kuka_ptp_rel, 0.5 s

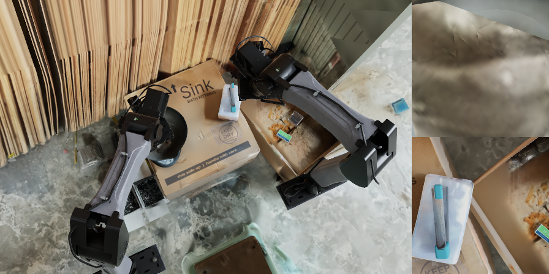R joints 19 87 79 -67 13 38, 311 -237 378, 31 -12 -94, -35 -94 0, 60. L joints -39 109 90 -62 -4 -44, 320 73 308, 19 -3 -98, 9 -99 5, 50. Camera 34 40 1243, 23 -10 -97, -42 -91 0

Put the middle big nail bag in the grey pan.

R: GRIP(60.3)
L: PTP_REL {A1 -2.52, A2 1.67, A3 1.39, A4 -0.31, A5 -0.47, A6 -2.73}
L: GRIP(9.7)
